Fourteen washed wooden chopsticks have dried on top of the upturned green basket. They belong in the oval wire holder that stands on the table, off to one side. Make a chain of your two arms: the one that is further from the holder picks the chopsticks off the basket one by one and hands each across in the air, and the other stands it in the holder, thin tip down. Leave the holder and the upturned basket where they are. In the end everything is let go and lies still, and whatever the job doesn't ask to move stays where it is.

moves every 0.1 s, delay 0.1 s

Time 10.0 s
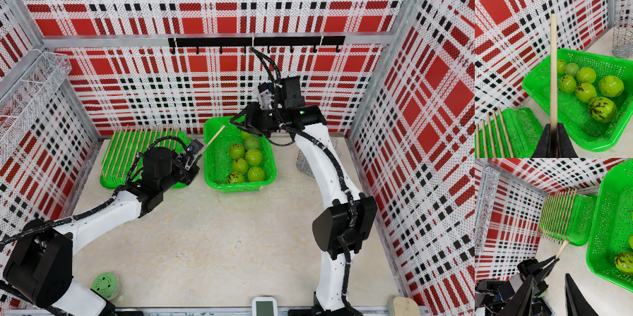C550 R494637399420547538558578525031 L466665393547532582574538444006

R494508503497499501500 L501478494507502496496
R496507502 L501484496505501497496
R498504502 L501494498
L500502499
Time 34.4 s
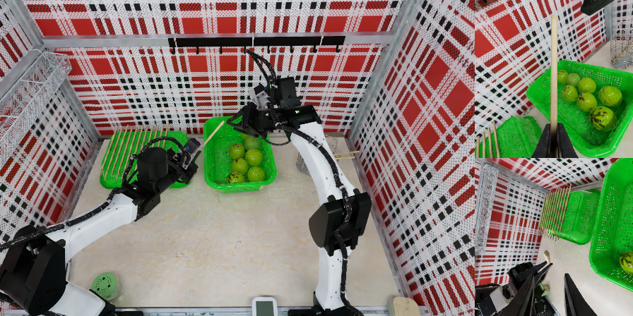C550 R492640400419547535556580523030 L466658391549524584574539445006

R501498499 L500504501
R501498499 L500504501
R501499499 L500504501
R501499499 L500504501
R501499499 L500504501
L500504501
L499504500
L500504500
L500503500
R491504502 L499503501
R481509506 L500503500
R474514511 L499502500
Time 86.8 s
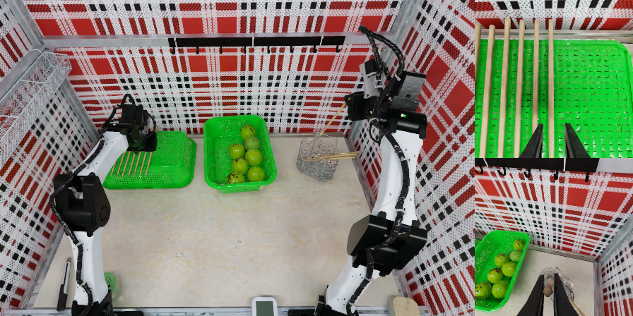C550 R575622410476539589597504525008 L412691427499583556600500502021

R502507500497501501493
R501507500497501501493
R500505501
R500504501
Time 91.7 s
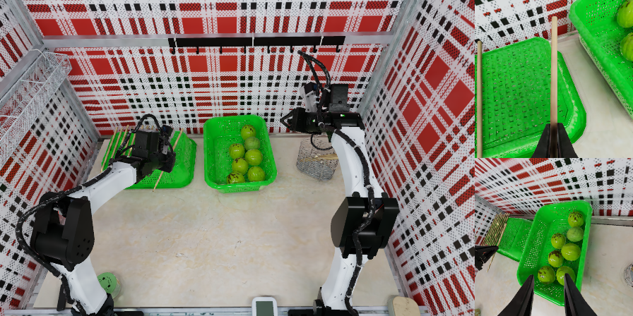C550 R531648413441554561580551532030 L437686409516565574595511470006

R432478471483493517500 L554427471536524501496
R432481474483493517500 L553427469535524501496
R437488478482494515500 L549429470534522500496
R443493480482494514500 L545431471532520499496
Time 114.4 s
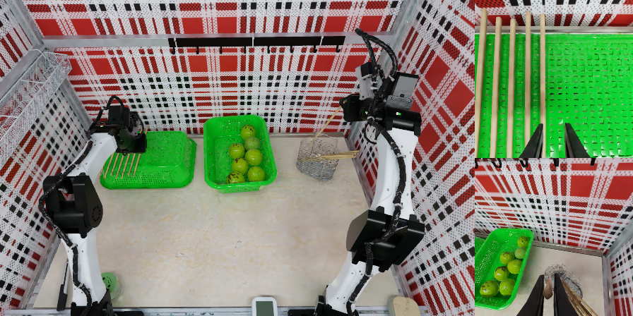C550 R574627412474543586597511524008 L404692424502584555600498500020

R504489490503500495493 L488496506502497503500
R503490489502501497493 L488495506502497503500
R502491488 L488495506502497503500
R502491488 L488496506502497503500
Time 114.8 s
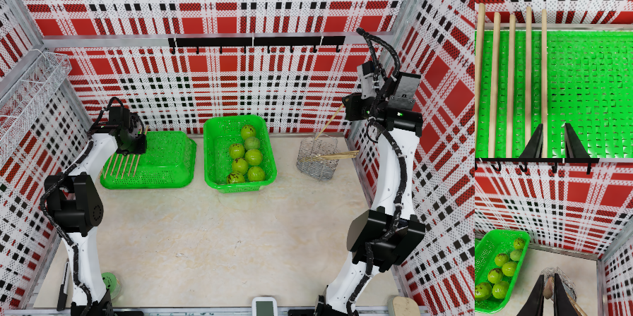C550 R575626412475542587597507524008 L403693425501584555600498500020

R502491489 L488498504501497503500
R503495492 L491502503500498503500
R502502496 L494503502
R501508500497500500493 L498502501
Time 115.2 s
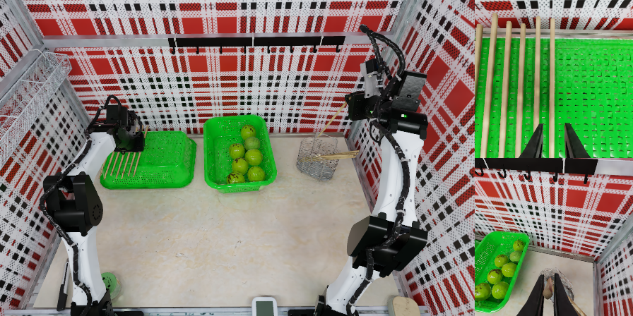C550 R576622410476539589597504524008 L401691426499583556600499502020

R501508501497500500493
R501506502
R501505502
R502503503
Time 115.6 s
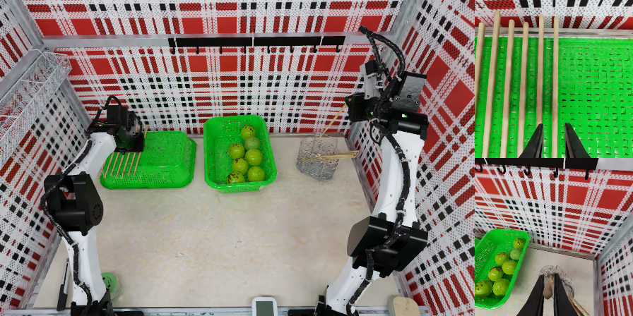C550 R575623409476541588597505524008 L400692426498583556600501503020

R501502503
R501502503
R501502503
R501501503
R501500502
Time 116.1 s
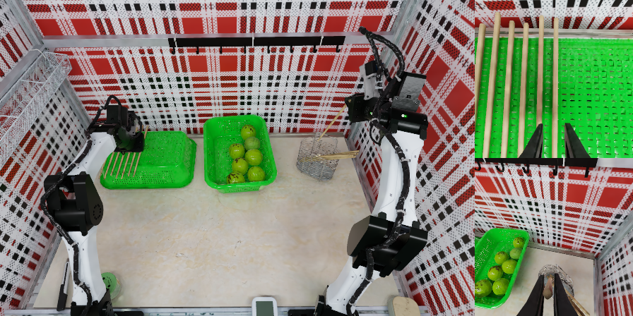C550 R576624409476542588597505524008 L400692426498583556600501503020

R500498501
R500497500
R500497500
R500498500
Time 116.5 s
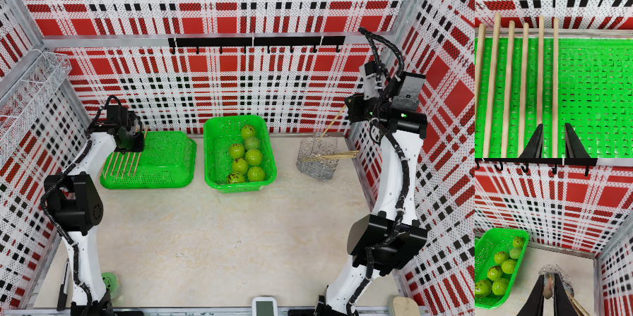C550 R576624410476542588597505524008 L400692426498583556600501503020

hold
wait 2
R500509503500500501493 L501505503
R500519507499500502493 L502510506
R499536513498500504493 L502515509
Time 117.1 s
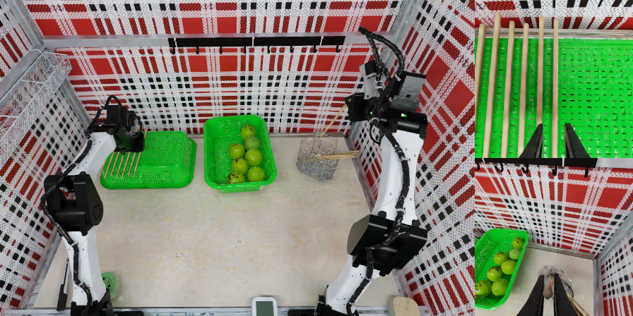C550 R576625410476542588597505524008 L400692427498583556600501503020

R498544516498500505493 L501519512
R497546519498500506493 L500518512
R497543520500499506493 L500515512
R497538521501499506493 L500510511
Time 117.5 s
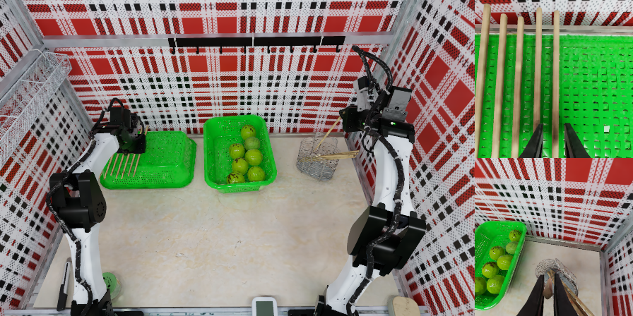C550 R577640414475546585597510523008 L400697429498584554600501503020

R495540521500498506493 L500507511
R494535518499498506493 L500504508
R492531516499498506493 L500504505
R491525512500497506493 L500504503
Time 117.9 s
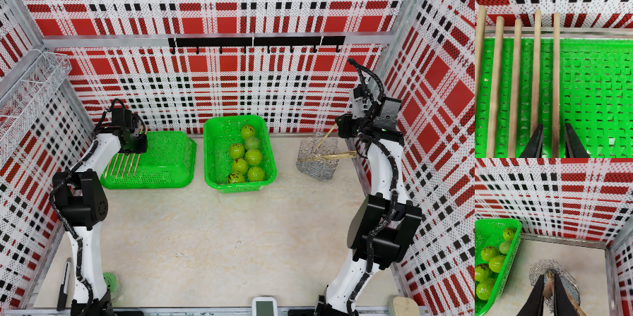C550 R579652419474547585597514522008 L400699431498583555600501503020

R490525510499497505493 L500504503
R490520507499497505523 L500504503501500499480
R490514504498498504523 L500504503501500499480
R489510501498498504518 L500504502500500499494
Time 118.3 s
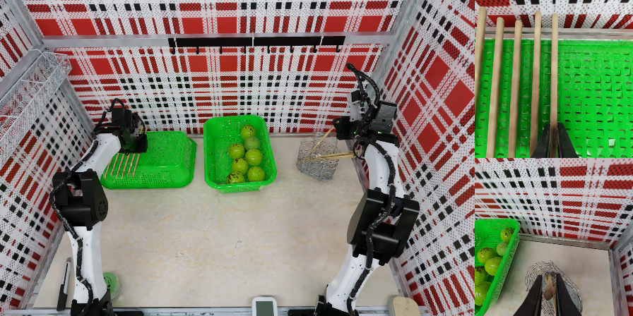C550 R579657422473546585596516522020 L400699431498583556600501503006

R489508500499498503500 L500504501
R490508500499498503500 L500504500
R490508500499498503500 L500504500
R492490498499498503500 L501493499501500500496
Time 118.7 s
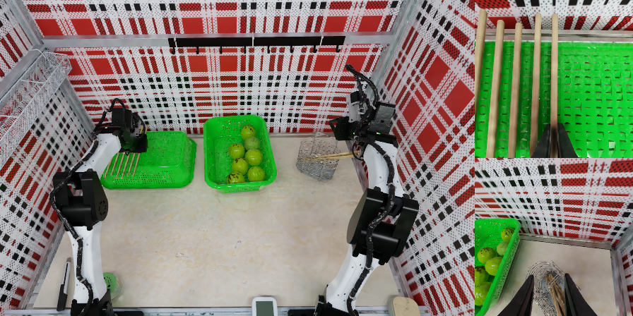C550 R578658422472546584596517522030 L400699432498583556600501503006

R495472496499498502500 L501482499503500500496
R476466490495496506500 L511466492509504501496
R456466484492494510500 L520450485514507501496
R434481478486491514500 L538443473519513502496
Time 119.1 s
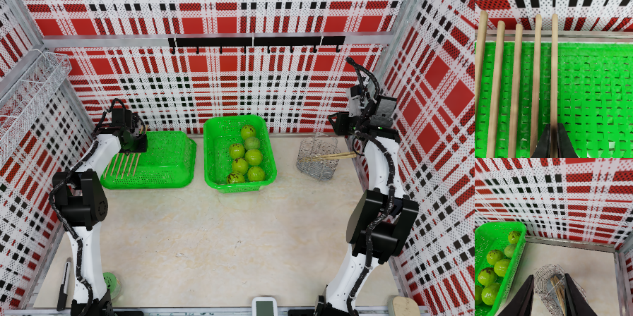C550 R574651422469545583595520524030 L401698430498582557600501502006

R424488473482490516500 L555435470524519503496
R424484470483491516500 L564433470529522504496
R428479469484492516500 L565435472531523504496
R430479469484493516500 L562439472531523504496
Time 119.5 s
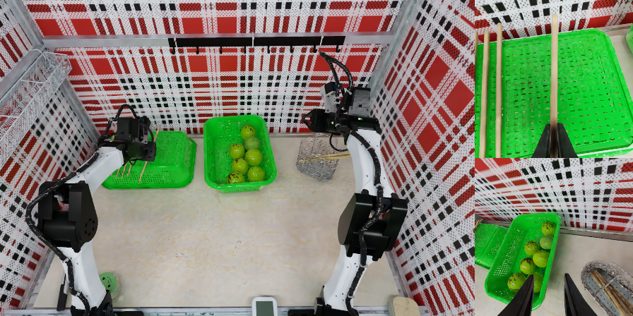C550 R550650418452552571587538531030 L417689418507573568599505485006

R430476469484493517500 L560441472531522503496
R430475470485493517500 L560442471531522503496
R430478470484493517500 L561441468530523503496
R431481472483493517500 L561441466530523503496
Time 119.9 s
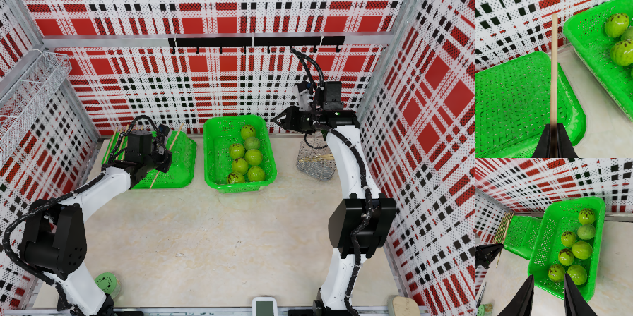C550 R525646410438553557577556532030 L437680408521557579592515464006

R432484474483493516500 L560441465530522502496
R437488479483494515500 L555445466528521502496
R443493482483495514500 L550449467527519502496
R458496486485496511500 L536455474522514501496
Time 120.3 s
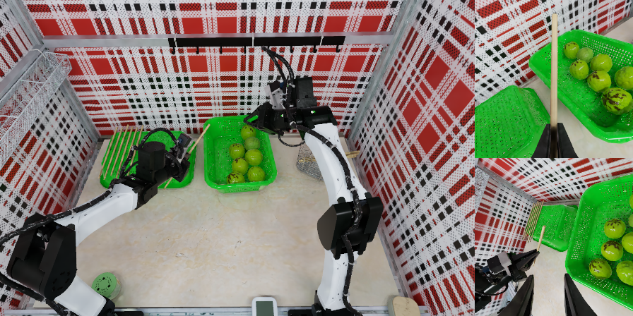C550 R502640403425549543564571530030 L458670397539540583581528448006

R470495490488498508500 L526461478518511500496
R485494495493499505500 L512467487514506499496
R495494497496500503500 L503473490510503498496
R500496497 L499477492508502498496
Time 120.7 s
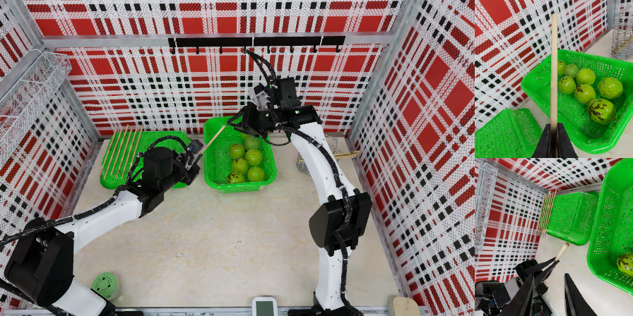C550 R492640400419547536557579524030 L466665393547531582574537444006

R501497498 L498479492506502498496
R501497498 L498479492506502498496
R501497498 L498479492505501498496
R501498499 L499481493505501498496
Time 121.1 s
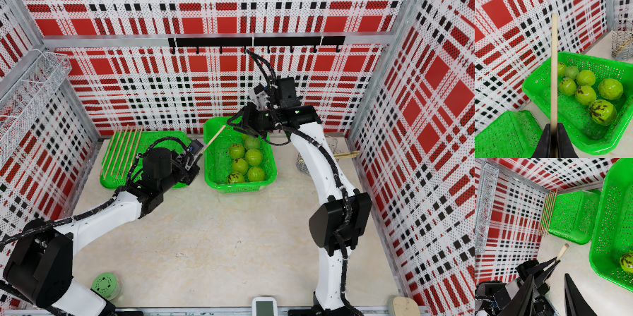C550 R491639400419547535556580523030 L466664392548529583574538444006

L500487496503501498496
L501498498
L501505499
L501505500
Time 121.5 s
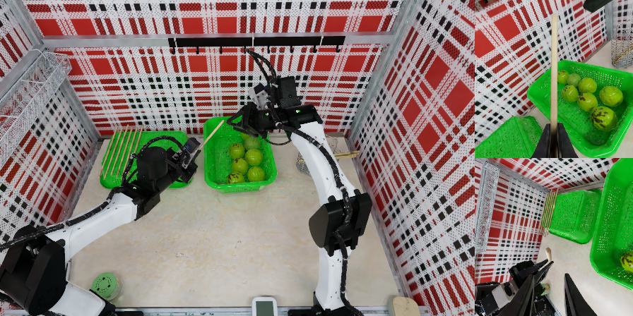C550 R491639399419547535556580523030 L466658391549524584574539445006

L501503500
L500503500
L500503500
L500503501
L500502500
L500502501
L500502500
R493503503 L500502500
R485507506 L500502501
R478511510 L500502501
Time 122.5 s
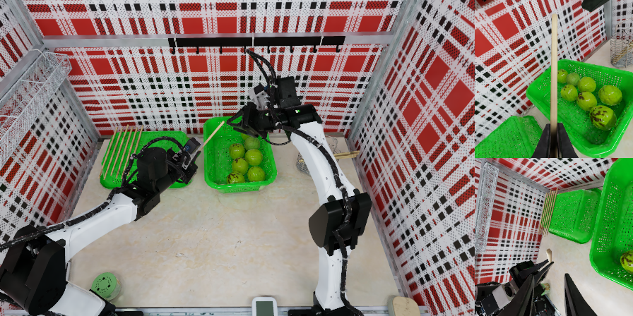C550 R491639399419547534556580523030 L466659391549525583574539445006

R473513512501501500500 L500502501
R475512513502502500500 L500502500
R479508514503503500500
R485504513503504500500
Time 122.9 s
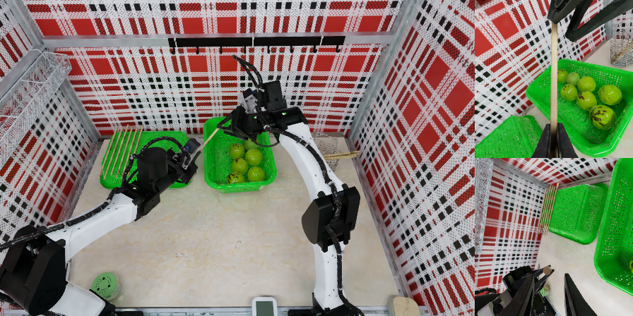C550 R483645401418548532556580522030 L466659391549525583574539445006

R488502512503504500500
R493499510503503500500
R496497508503503501500
R498496506503503501500
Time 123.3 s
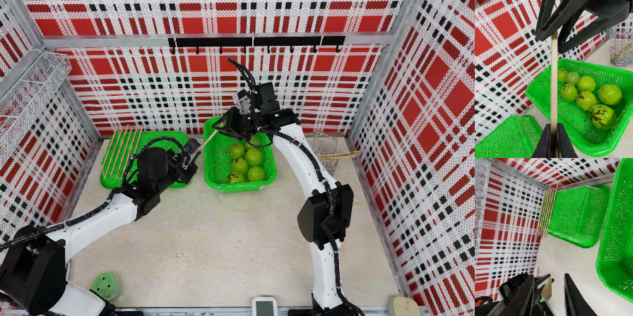C550 R480647403419548533556580522030 L466659391549525583574539445006

R499497505502502500500
R499499503
R499500503501502500470
R499500502501502500470
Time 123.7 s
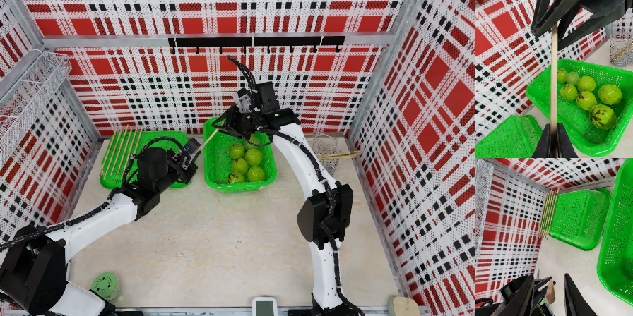C550 R480646404419547534556580523021 L466659391549525583574539445006

R499501501501501500488
R499500501501501500493
R499499500501501500493
R499498500501500500493
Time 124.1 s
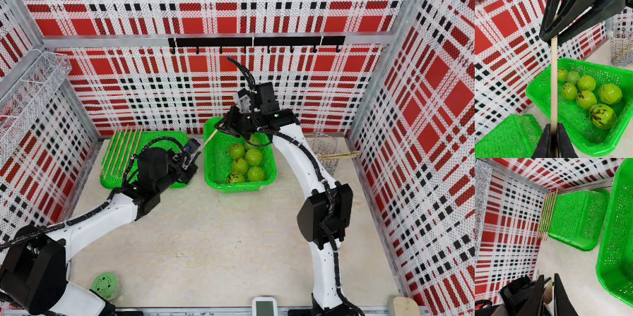C550 R480646405419547535556580523008 L466660391549526583574538445006

R499497500 L501498500
R499497499 L502498500
R499497499 L502498500
R500497499 L502498500
R500497499 L502498500
R500497499 L502498500
R500497499 L502498500
R500497500 L502498500
R500497500 L501498500
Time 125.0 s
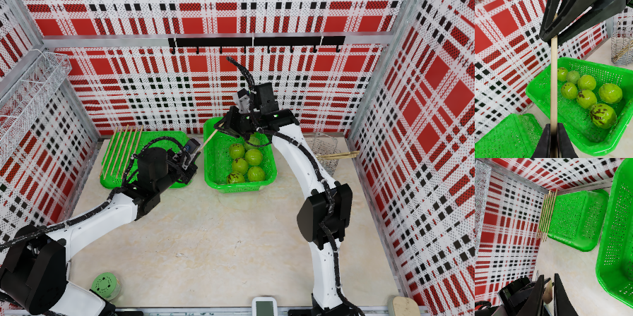C550 R479647405419547535557579522008 L466660391549526583574538445006

R500497499 L501498500
R500497499 L501498500
R500497499 L501498500
R500497499 L501498500
R500497499 L501498500501500500516
R500497499 L501498500501500500516
R500497499 L501498500501500500512
L496499502
L496500502
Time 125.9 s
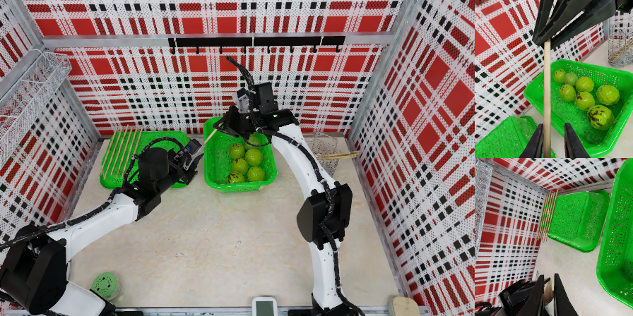C550 R479646405419547536556579523008 L467659391550525583573539444020

L496500502
R509497500501501499493 L490491494498497500500
R515495500502502497493 L484482486497495500500
R530490499505503494493 L466490496491489499500
R543484498508505491493 L449498509485483497500
R563478498511507488493 L439513524480479496500
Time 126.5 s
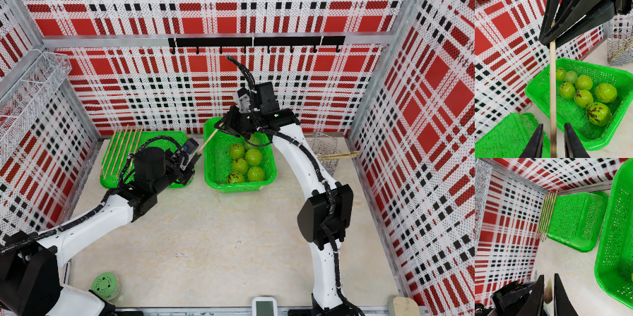C550 R481645405420548537558577525008 L464656389548527583575537445020

R574476498513509485493 L433528530475476496500
R579479497513509482493 L437538529472477496500
R579485496512509481493 L440543527471477496500
R579489496511508480493 L439543525471477495500
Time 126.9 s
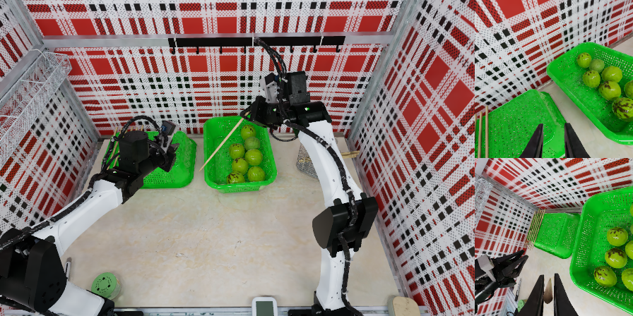C550 R503634405430548553569566531008 L444659401531540586587524457020

R579491496511508479493 L439540523471477495500
R580490497512508479493 L438539522471477495500
R579491497513508479493 L439539521471477495500
R579492499513508480493 L439540518471477495500
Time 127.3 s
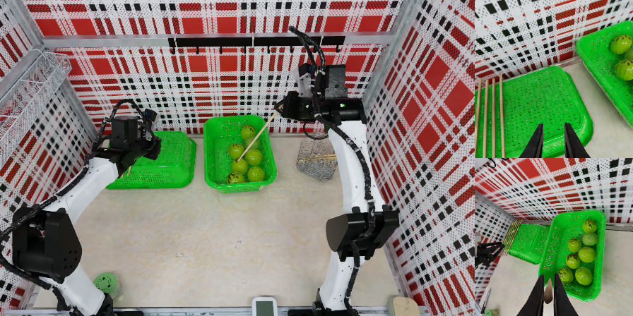C550 R528627406445550567582548531008 L425667413515558580596511474020

R579494500513507480493 L441542515471477495500
R578500503512507480493 L447543510473480496500
R577505506512507480493 L454543506476483497500
R567507507511506482493 L462545502480487498500
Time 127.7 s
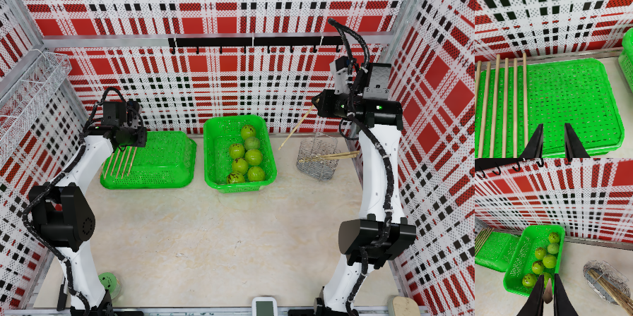C550 R554622407462547580592527528008 L408676424504573569600502492020

R559506508511505484493 L467545502484490499500
R544503507509503487493 L473541500487493500500
R533501505508502490493 L478535501491495500500
R518501503505501493493 L485523497493496500500
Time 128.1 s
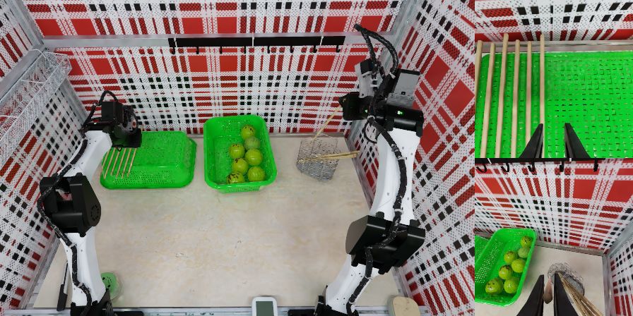C550 R572623409474543586597510524008 L399687428500580560600500500020

R509504501502500497493 L490512495495497500500
R504505500 L493505495497498501500
R504506499 L494504495497498501500
R504507499 L494505494496498501500
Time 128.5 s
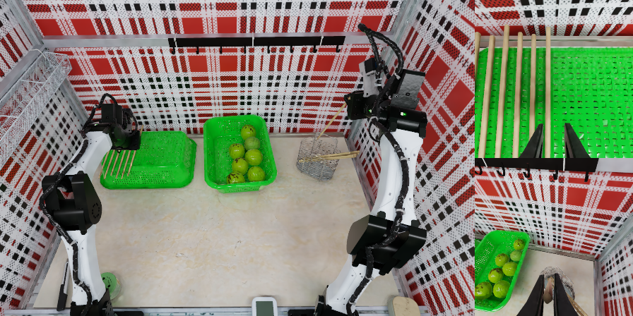C550 R575622410476540588597505524008 L397690429499581558600500501020

R504507498 L494505494496498500500
R503507498 L494505494497498500500
R502504499 L495507495497498500500
L497507496497498500500
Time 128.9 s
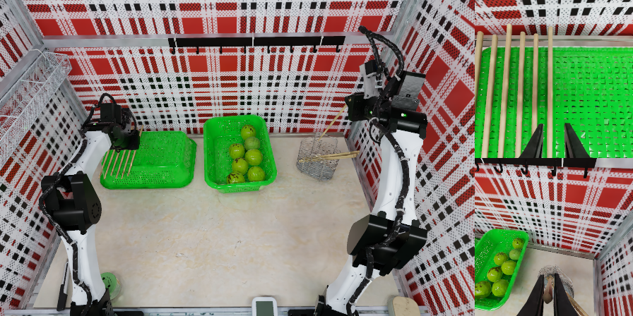C550 R576624410477542588597505523008 L396690428499582558600500502020

L500507496
L501506497
L500504499
L501503499
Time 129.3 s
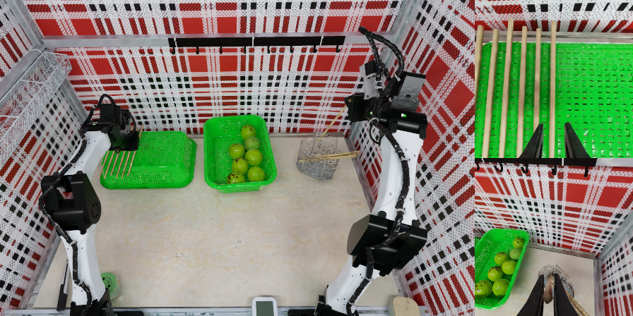C550 R576624410476542588597506524008 L396691427498583556600500503020

L501503499
L501502500
L501502500
L501502499
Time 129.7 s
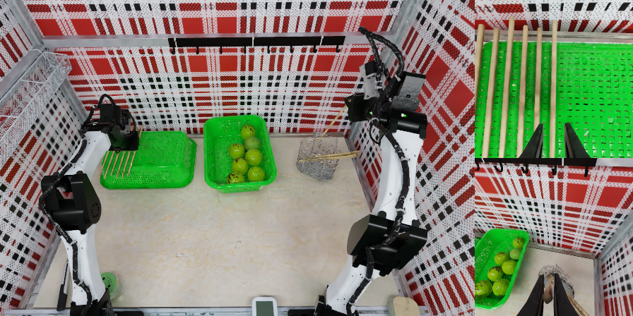C550 R576624410476542588597506524008 L396691427498583556600500503020

hold
hold
hold
hold
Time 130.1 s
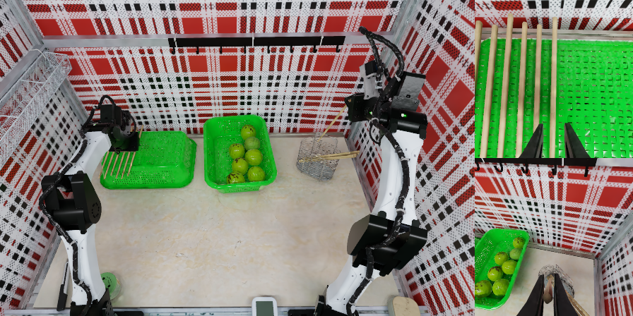C550 R576624410476542588597506524008 L396692427498583555600500503020

L500498501
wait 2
R500509504 L500504504
R500519507500500502493 L500509506500501500500
R499536513499500503493 L500514510
R499546518498500505493 L500516513
R498550521497499506493 L500512515503501501500
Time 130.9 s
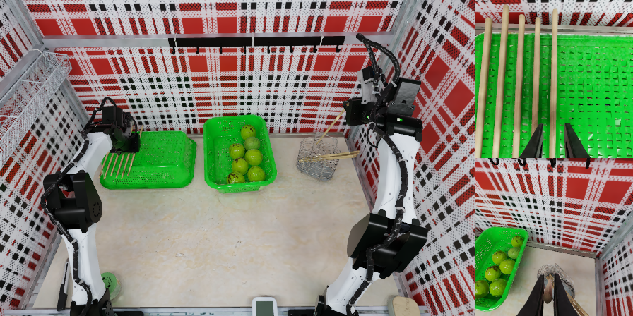C550 R576631411476542587597507524008 L396696427498585553600500503020

R498549523498499507493 L500504517505501501500
R497546524498499507493 L500502515504501501500
R498551525496499507493 L499504513503501500500
R498550523495499507493 L499503510
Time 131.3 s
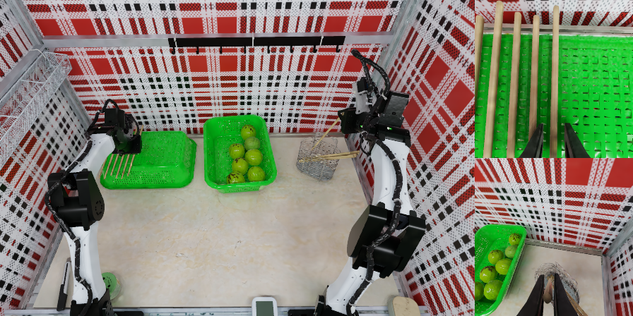C550 R577642416474542587597511524008 L395699430498584555600500503020

R496548520495499506493 L500504507
R495542516495499506493 L501503506
R494538514495499505493 L501504505
R493530511496499505523 L501504505500501500480
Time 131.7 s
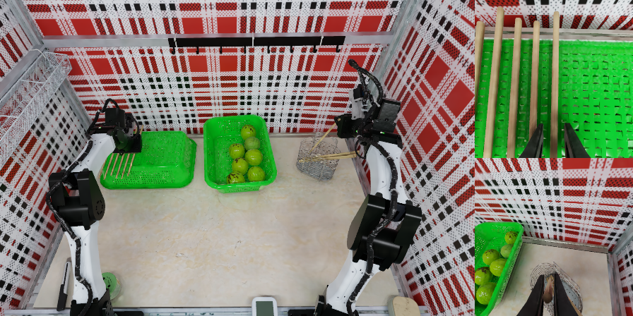C550 R578652420473543586596515523008 L395699431498583556600500503020

R493526508496498504523 L501503504500501500480
R493523506496498504518 L501504503500501500494
R493523505495499503500 L501503500
R493524505494499503500 L501503500
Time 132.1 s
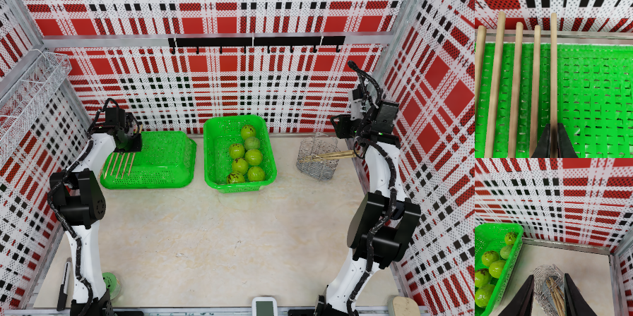C550 R578653421472542586596515524029 L395699432497583556600501504006

R494524505494499503500 L501503500
R495508502494499503500 L501492499501501500496
R498486497495499503500 L501481499503501500496
R477471489493497506500 L513465491509505501496
